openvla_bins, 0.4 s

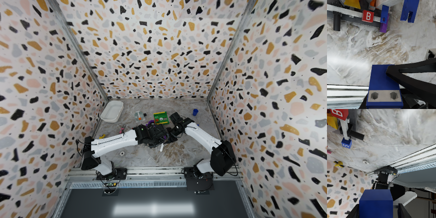R -2 220 758, -69 60 41, 47 80 -39, 46. L -24 221 735, 30 38 88, 85 -52 -6, 32. Camera 898, 1 -64 -77

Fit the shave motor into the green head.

128 127 128 128 128 128 12 128 128 128 128 128 128 0
